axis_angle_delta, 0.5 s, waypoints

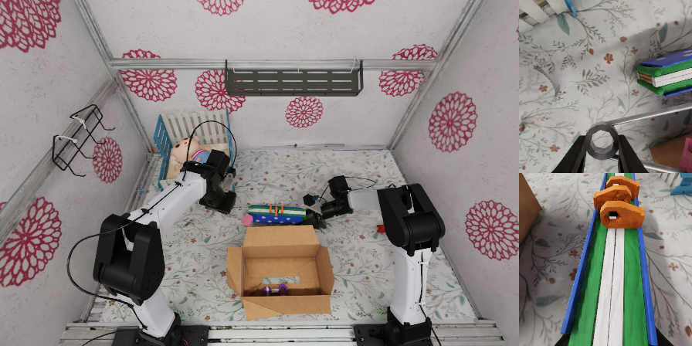R 368 -86 18, -4 89 -46, 100 4 -1, 43. L 360 176 116, 20 -12 -97, -34 -94 5, 29. Camera -57 52 803, 64 1 -77, -1 -100 -1

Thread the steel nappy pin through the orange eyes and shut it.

right gripper: 4.2
left position: 0.9 -2.2 -1.9; rotation: 0.41 -0.39 0.82 2.9; gripper: 0.0
